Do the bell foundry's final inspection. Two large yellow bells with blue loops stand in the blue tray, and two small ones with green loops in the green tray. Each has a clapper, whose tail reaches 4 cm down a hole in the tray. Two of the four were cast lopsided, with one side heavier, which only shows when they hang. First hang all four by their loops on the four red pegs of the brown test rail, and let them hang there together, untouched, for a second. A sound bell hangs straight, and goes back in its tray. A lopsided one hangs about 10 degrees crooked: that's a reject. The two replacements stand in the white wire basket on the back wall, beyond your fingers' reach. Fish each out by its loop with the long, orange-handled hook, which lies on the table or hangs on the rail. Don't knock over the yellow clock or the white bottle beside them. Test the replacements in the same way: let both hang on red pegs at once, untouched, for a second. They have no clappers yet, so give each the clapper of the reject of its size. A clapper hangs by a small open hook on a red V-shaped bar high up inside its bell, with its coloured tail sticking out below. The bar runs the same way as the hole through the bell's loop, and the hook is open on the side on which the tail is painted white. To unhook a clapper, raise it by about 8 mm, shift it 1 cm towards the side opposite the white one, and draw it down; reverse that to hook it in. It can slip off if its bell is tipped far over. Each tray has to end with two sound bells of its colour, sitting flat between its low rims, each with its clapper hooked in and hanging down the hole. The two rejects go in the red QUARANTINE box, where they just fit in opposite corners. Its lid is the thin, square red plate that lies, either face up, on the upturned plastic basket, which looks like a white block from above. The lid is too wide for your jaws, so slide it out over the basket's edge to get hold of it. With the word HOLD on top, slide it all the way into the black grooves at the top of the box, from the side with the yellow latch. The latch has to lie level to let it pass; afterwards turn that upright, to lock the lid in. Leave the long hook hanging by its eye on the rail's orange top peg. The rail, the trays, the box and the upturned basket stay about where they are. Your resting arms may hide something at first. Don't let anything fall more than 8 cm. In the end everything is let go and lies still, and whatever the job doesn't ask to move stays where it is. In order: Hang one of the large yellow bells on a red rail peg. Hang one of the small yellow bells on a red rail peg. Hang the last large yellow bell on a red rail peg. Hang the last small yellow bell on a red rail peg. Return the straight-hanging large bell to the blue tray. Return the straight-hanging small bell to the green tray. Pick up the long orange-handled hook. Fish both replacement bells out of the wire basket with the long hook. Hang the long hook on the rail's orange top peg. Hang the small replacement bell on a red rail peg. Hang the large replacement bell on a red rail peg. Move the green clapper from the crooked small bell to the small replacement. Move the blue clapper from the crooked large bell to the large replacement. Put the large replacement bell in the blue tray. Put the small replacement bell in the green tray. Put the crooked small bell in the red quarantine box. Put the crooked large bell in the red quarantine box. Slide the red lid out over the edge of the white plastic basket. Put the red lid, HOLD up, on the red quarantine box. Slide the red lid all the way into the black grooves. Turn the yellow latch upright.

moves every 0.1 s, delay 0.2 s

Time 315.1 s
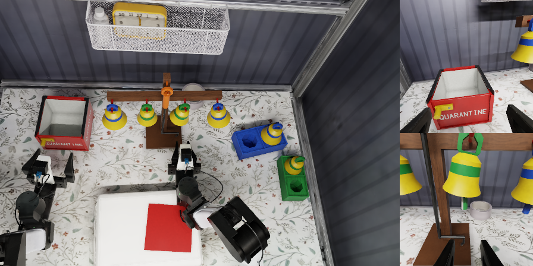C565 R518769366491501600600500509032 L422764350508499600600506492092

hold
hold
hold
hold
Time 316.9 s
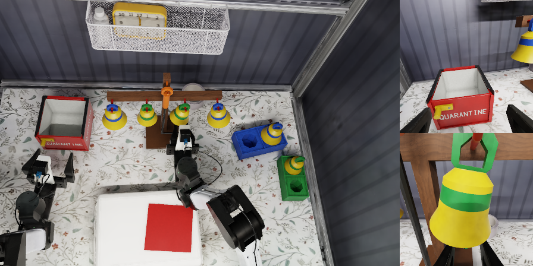C565 R516766382491497600600502509032 L422764350508499600600506492092

R499508506497500498500
R500509503497500498500
R500509501497500498500
R500508500497500499500
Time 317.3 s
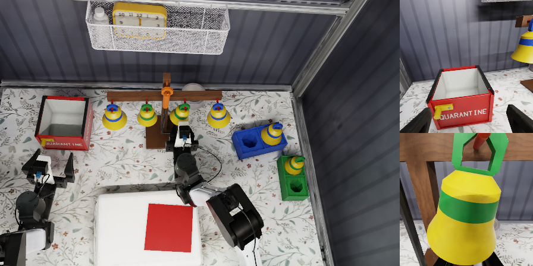C565 R516766384491498600600502509032 L422764350508499600600506492092

R499508500497500499500
R499507500497500499500
R500507500
R500504500
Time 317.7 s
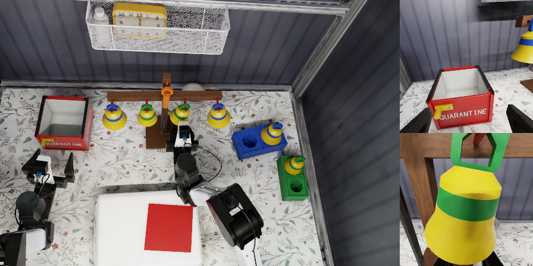C565 R516767384491499600600501509032 L422764350508499600600506492092

R500502500
hold
hold
hold
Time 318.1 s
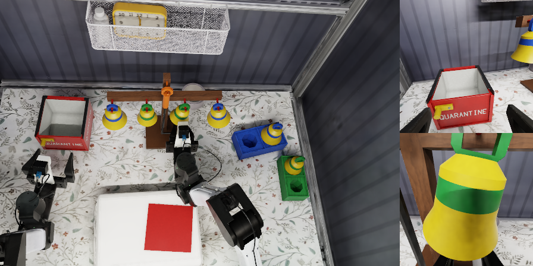C565 R516768384491501600600500509032 L422764350508499600600506492092

hold
R500499500500500500468
R500499500500500500468
R500499500500500500488
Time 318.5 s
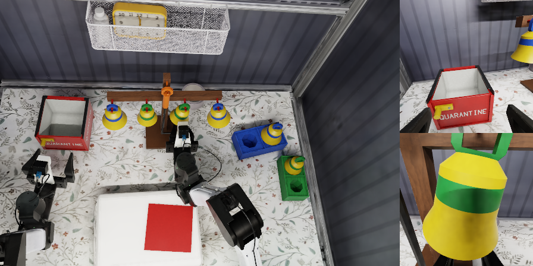C565 R516768384491501600600500509013 L422764350508499600600506492092

R500499500500500500492
R500499500500500500492
R500499500500500500492
R500497500
R500494500
R500492500
R500489500
R500489500
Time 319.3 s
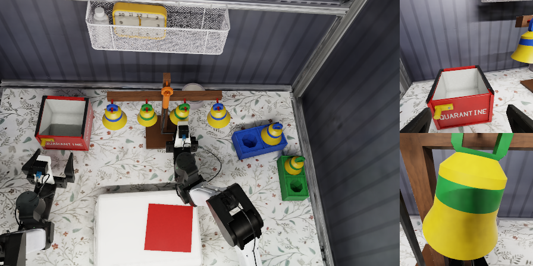C565 R516768385491501600600500509010 L422764350508499600600506492092

R501490499
R504490499
R506490499
R508491499
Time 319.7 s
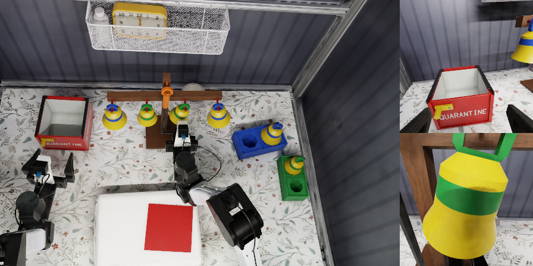C565 R516768385491501600600500509010 L422764350508499600600506492092

R510491498
R508491497
R505491496
R503490496
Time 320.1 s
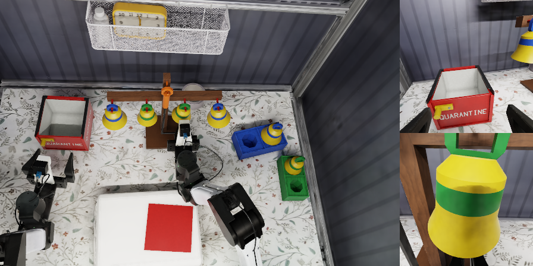C565 R518768386492502600600500508010 L422764350508499600600506492092

R503490496
R503491496
R503491496
R503491497
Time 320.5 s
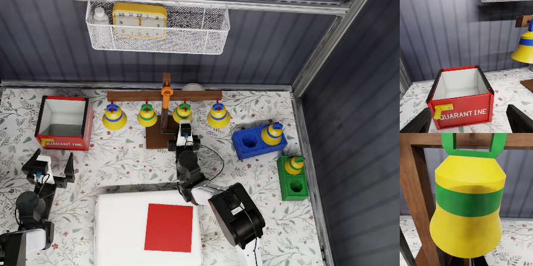C565 R518768385491502600600499509010 L422764350508499600600506492092

R502492498
R502496499
hold
hold
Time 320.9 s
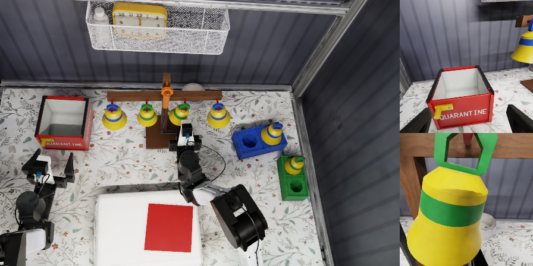C565 R518766385491501600600500509010 L422764350508499600600506492092

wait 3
R498504498499499501491
R497509496496499501491
R497514495494499501491
R498516495492499500491
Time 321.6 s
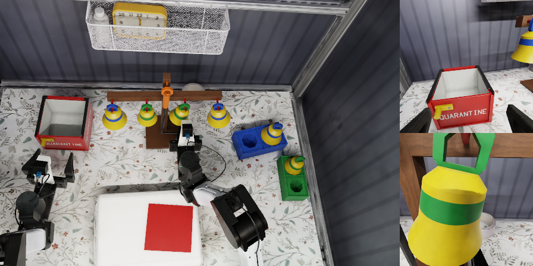C565 R519767384491502600600500509010 L422764350508499600600506492092

R498524493489499500491
R497531491485499499491
R483531486486499499491
R469527481488499499491
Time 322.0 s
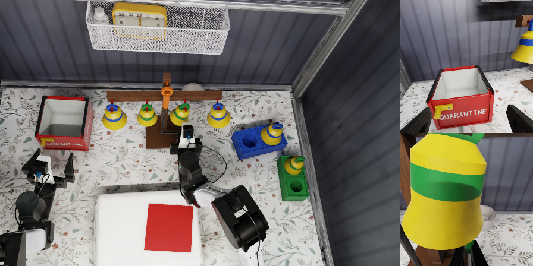C565 R520772383491511599600501509010 L422764350508499600600506492092

R466520481492499499491
R465514480494499500491
R469510482496500500491
R469508482496500501491
